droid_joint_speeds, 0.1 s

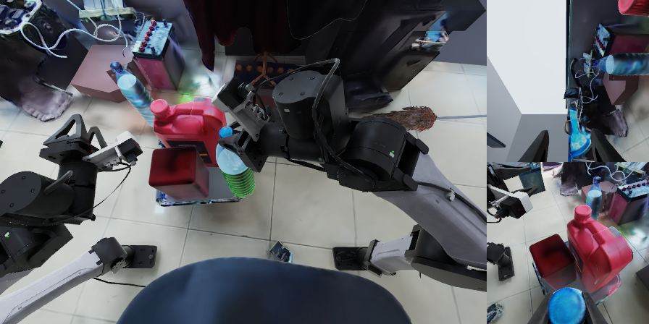R joints 58 102 124 -51 -7 0, 245 35 407, 34 80 -50, 90 -43 -7, 29. L joints -42 45 51 -9 -53 86, 275 337 396, 98 19 -2, -1 -2 -100, 44. Camera 53 -2 749, 37 1 -93, 1 -100 -1

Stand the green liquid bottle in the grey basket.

[0.11, 0.09, 0.03, -0.07, 0.01, 0.04, 1.00, 0.00, 0.00, 0.00, 0.00, 0.00, 0.00, 0.52]
